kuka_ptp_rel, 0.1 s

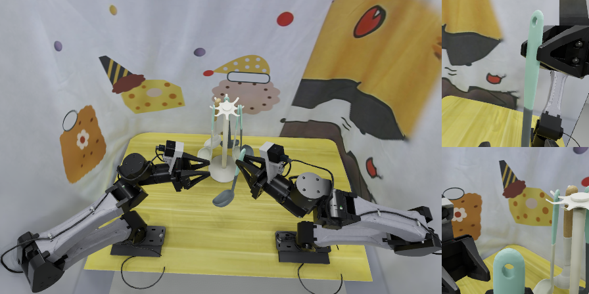R joints 81 43 55 -14 33 10, 125 -52 406, 65 76 -5, 75 -65 -14, 20. L joints -43 40 30 20 41 -19, 128 49 349, 12 -99 12, -97 -9 21, 39. Camera -165 0 926, 54 1 -84, 4 -100 1

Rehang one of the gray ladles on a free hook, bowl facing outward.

R: PTP_REL {A1 -4.37, A2 0.12, A3 -1.22, A4 2.61, A5 -7.88, A6 -0.34}
R: GRIP(7.9)
L: PTP_REL {A1 0.02, A2 0.13, A3 0.13, A4 -0.17, A5 0.08, A6 -0.02}
L: GRIP(40.4)
